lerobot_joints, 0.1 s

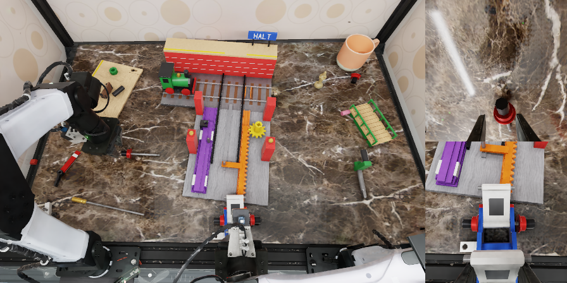R joints 103 96 61 -62 37 103, 45 -36 85, 59 0 -80, 2 -100 1, 43. L joints 2 98 64 -57 7 -78, 287 298 54, -3 -12 -99, 98 -17 -1, 32. Camera -3 5 702, 43 3 -90, 1 -100 -3
{"right_j1.pos": 102.8, "right_j2.pos": 96.1, "right_j3.pos": 60.8, "right_j4.pos": -62.0, "right_j5.pos": 36.6, "right_j6.pos": 103.1, "right_grip.pos": 47, "left_j1.pos": 2.5, "left_j2.pos": 98.0, "left_j3.pos": 63.9, "left_j4.pos": -57.4, "left_j5.pos": 6.6, "left_j6.pos": -77.7, "left_grip.pos": 34}

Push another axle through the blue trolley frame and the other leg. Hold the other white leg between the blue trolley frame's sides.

{"right_j1.pos": 102.8, "right_j2.pos": 96.1, "right_j3.pos": 60.8, "right_j4.pos": -62.0, "right_j5.pos": 36.6, "right_j6.pos": 103.1, "right_grip.pos": 0, "left_j1.pos": 3.7, "left_j2.pos": 97.3, "left_j3.pos": 64.9, "left_j4.pos": -59.1, "left_j5.pos": 8.2, "left_j6.pos": -62.0, "left_grip.pos": 40}
